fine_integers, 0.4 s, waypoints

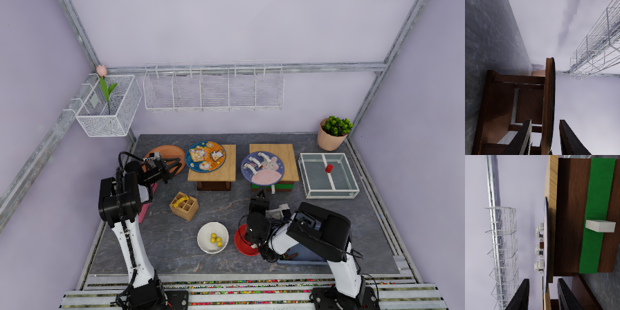R 341 -60 127, 96 -26 -1, -1 -1 -100, 30. L 500 283 112, 59 -81 -2, 6 2 100, 30. Camera -113 52 887, 64 0 -77, -2 -100 -1
34103,-6041,12750,-10912,14049,-14106,2963,50011,28314,11225,15149,5388,4408,2954

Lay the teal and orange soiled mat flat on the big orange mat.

34115,-6022,12774,-10922,14047,-14097,3000,50246,28328,12405,15139,5119,4677,3000
